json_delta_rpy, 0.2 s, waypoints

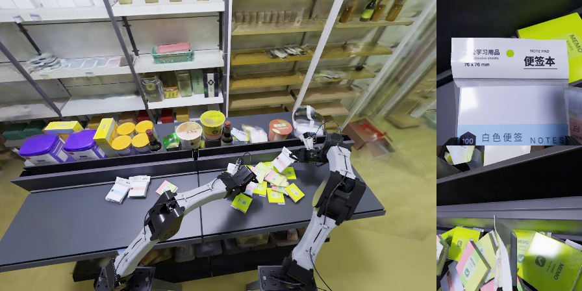R 483 -422 144, 50 60 -63, 26 -80 -55, 5. L 399 -129 66, 65 -7 -75, -27 -95 -15, 76. Camera -48 -52 854, 65 0 -76, -1 -100 -1

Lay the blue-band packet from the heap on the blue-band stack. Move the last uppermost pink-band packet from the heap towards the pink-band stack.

{"right": {"position": {"x": -16.0, "y": 47.5, "z": 20.4}, "rotation": {"roll": 0.1, "pitch": -1.6, "yaw": 4.5}, "grip": 0.00}, "left": {"position": {"x": 0.9, "y": 37.1, "z": 53.7}, "rotation": {"roll": -4.4, "pitch": -1.7, "yaw": 1.1}, "grip": 0.38}}
